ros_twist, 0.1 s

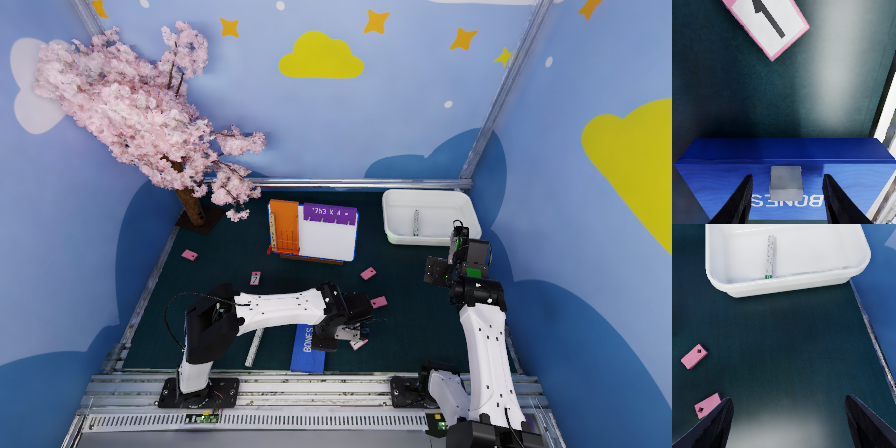R 264 -358 211, 65 -13 -75, -21 -98 0, 79. L 129 -23 50, 1 9 -100, -100 9 0, 50. Camera -135 -51 894, 63 -1 -78, 0 -100 1

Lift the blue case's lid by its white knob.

right_twist: {linear: {x: 0.000, y: 0.000, z: 0.000}, angular: {x: 0.00, y: 0.00, z: 0.00}}
right_gripper: {position: 0.080}
left_twist: {linear: {x: 0.000, y: 0.000, z: 0.000}, angular: {x: 0.00, y: 0.00, z: 0.00}}
left_gripper: {position: 0.051}
